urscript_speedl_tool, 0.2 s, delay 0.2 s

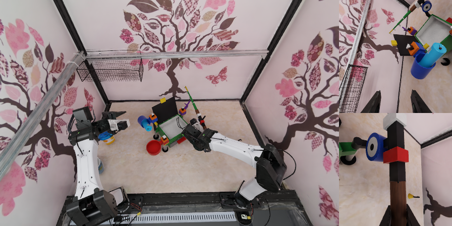R 212 719 446, 42 58 69, 73 -68 12, 20. L -228 555 440, 63 34 70, 14 84 -53, 41. Camera 888, -1 77 64, 100 1 0

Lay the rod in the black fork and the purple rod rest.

speedl(in_tool([-0.012, -0.017, 0.017, -0.03, 0.02, 0.00]), a=5) # right
rq_move(255) # right
speedl(in_tool([0.000, 0.000, 0.000, 0.00, 0.00, 0.00]), a=5) # left
rq_move(142) # left
